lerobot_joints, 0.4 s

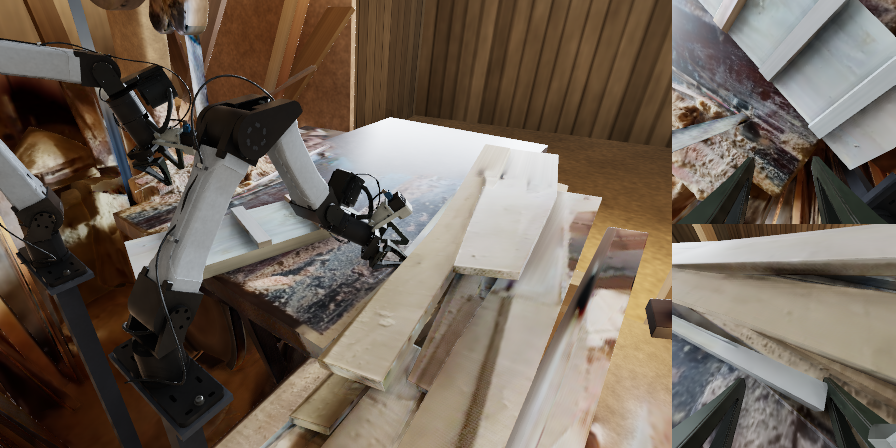R joints 2 128 66 20 50 35, 491 -344 29, 51 -75 -42, -83 -55 -2, 82. L joints -19 72 60 -57 0 44, 261 139 160, 34 -11 -93, -85 -47 -25, 60. Camera -148 -677 485, 68 56 -48, 63 -77 0
{"right_j1.pos": 1.8, "right_j2.pos": 127.5, "right_j3.pos": 65.9, "right_j4.pos": 20.1, "right_j5.pos": 49.7, "right_j6.pos": 35.4, "right_grip.pos": 89, "left_j1.pos": -18.7, "left_j2.pos": 71.9, "left_j3.pos": 60.1, "left_j4.pos": -57.4, "left_j5.pos": 0.1, "left_j6.pos": 44.2, "left_grip.pos": 65}

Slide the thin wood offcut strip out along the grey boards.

{"right_j1.pos": 0.9, "right_j2.pos": 126.1, "right_j3.pos": 62.3, "right_j4.pos": 23.8, "right_j5.pos": 40.1, "right_j6.pos": 27.9, "right_grip.pos": 90, "left_j1.pos": -18.7, "left_j2.pos": 71.9, "left_j3.pos": 60.1, "left_j4.pos": -57.4, "left_j5.pos": 0.1, "left_j6.pos": 44.2, "left_grip.pos": 66}
